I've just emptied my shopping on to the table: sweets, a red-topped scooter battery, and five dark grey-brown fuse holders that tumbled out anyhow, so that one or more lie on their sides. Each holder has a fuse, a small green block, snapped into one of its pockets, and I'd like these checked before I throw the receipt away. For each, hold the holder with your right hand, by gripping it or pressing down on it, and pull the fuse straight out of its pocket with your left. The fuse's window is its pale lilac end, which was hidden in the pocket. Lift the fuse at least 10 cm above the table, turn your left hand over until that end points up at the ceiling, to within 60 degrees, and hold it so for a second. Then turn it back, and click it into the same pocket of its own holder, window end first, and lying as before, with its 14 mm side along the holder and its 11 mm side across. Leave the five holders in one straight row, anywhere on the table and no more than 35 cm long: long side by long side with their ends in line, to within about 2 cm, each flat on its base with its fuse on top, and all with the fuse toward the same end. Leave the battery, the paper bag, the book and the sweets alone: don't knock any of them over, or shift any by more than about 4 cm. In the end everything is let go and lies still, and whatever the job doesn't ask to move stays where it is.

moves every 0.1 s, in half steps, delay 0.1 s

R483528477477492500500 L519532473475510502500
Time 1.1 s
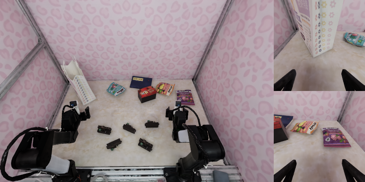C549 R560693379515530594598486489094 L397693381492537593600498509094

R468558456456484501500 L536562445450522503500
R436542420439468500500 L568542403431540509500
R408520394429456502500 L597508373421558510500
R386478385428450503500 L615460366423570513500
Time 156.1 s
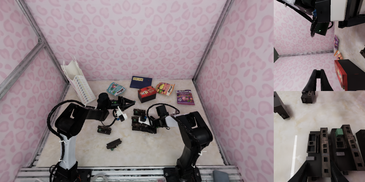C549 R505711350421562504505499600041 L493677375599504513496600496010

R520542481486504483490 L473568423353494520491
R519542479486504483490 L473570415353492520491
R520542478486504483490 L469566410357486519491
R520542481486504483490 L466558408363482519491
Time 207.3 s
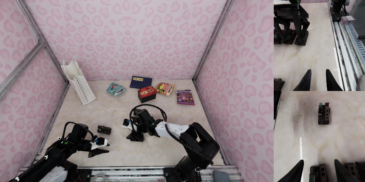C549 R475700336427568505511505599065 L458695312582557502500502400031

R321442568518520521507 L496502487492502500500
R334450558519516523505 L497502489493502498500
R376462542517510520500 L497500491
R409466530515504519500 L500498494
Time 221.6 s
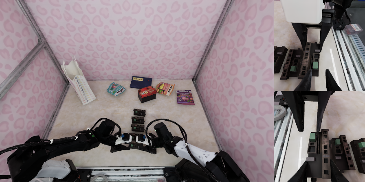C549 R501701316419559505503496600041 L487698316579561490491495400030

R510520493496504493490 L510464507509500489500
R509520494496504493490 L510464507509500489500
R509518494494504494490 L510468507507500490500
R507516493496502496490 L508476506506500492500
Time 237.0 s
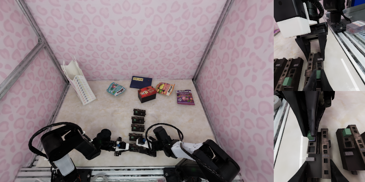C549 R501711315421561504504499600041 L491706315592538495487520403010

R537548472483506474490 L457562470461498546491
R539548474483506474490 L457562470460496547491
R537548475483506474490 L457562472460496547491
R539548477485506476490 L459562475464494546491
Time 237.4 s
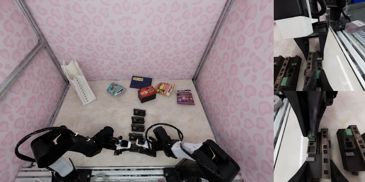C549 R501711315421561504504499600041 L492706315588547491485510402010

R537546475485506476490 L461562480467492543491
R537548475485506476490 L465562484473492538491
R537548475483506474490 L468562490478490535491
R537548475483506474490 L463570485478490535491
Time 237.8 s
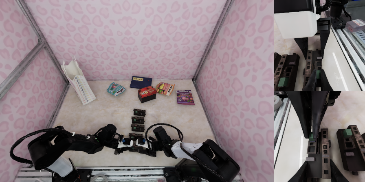C549 R501711315421561504504499600041 L492707316585552489484504401010

R537548475483506474490 L459580484478488538491
R539548477485506476490 L458572482478490535491
R539548477485506476490 L458572482480490534491
R537548475485506476490 L459572481480490534491
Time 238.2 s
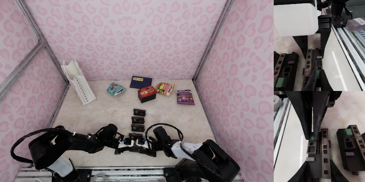C549 R501711315421561504504499600041 L492708316584553488485503401010

R537548475485506476490 L459572481480490534491
R537548475485506476490 L459572481480490534491
R537548475485506476490 L459572481480490534491
R537548475485506476490 L459570481480490534491
R537548475485506476490 L459570481480490534491
R537548475485506476490 L475544488488494520491
R537548475485506476490 L490518496496498507491
R529536481488504481506 L494508497499498504491
R519522488493504487500 L499500501499498501491
R509510494496502493514 L499500501499498501523
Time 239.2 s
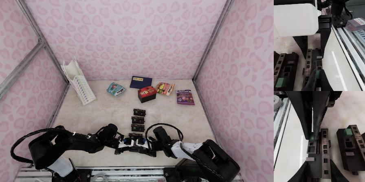C549 R501711315421561504504499600041 L492708316584553488484503401010

R501496501501500499511 L497498500499498501523
R500488503501500499506 L472496483491504508518
R499476504 L445492464484508518500
R497458506 L412452452483510517500
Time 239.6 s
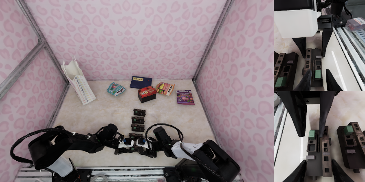C549 R502712314422563504505500600052 L491708314582555487483501401031

R496442507 L386416446480510514500
R503440492496496499500 L386400452484506507500
R513450470486492491500 L396402453486506503500
R530442459483490491500 L428434466489502503500
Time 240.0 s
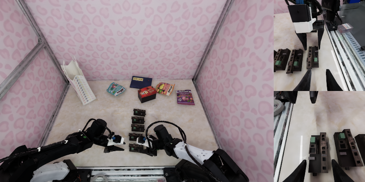C549 R502704314422562504505499600052 L477688314584553489484506402031

R540422458483488494500 L452456482491498503500
R546404472492490500500 L473486484490500504500
R546398481496492504500 L482498484487500504500
R534420489499494504500 L488500484489502503500
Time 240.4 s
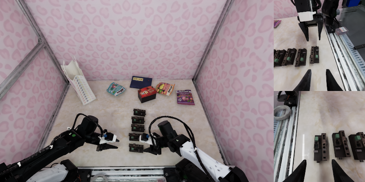C549 R508691314423564504505499600052 L472683313584553491485506401031

R521440499500498506500 L490498484490502501500
R509462494500496506500 L492496486492502500500
R502472493500496506500 L493496487492500500500
R496476490501494507500 L493496490494500500500
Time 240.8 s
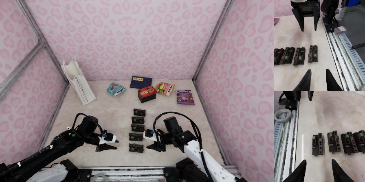C549 R511686315423564505506499600052 L471683312584554489485504401031

R494474491501494507500 L496496493
R494474494503496509500 L497498497
R494474494501496507500
R494476497501496507500
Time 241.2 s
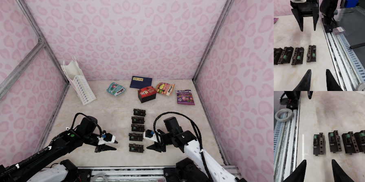C549 R511685315423563505505499600052 L471683311584554488485502401031

R496484499
R497494497
hold
hold
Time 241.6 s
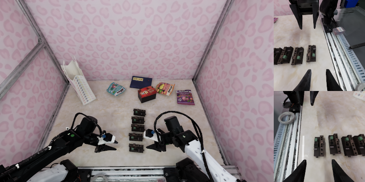C549 R511683314421561504504499600052 L471683311584554488484502401031

hold
hold
hold
hold
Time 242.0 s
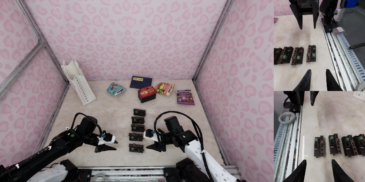C549 R511683314421561504504499600052 L471683311584554488484502401031

hold
hold
hold
hold
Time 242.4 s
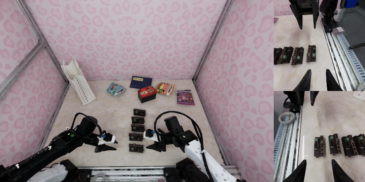C549 R511683314421561504504499600052 L471683311584554488484502401031

hold
hold
hold
hold
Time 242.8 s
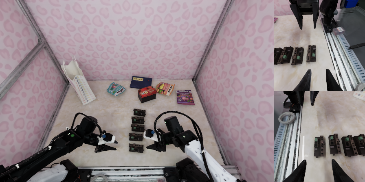C549 R511683314421561504504499600052 L471683311584554488485502401031

done
